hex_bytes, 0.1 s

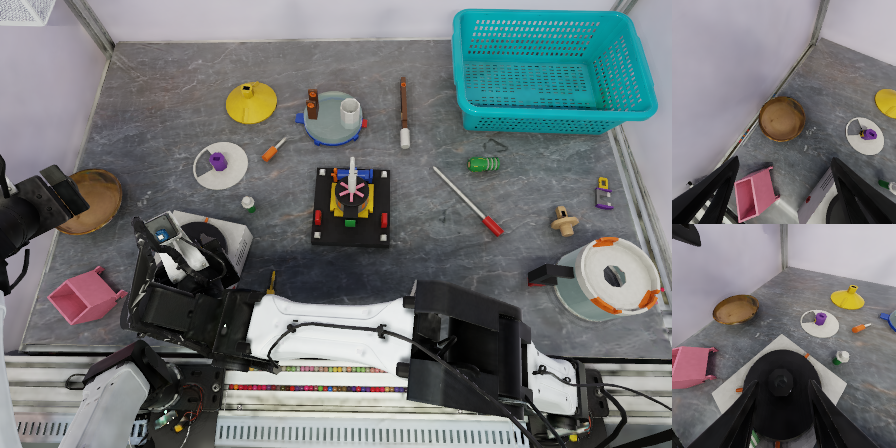R -251 576 198, -46 47 75, 86 3 51, 50. L -442 487 242, -37 70 61, 86 0 52, 95. Camera 693, -3 92 38, 100 3 0

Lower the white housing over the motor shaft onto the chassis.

80380181880080080078A800800800800800800000
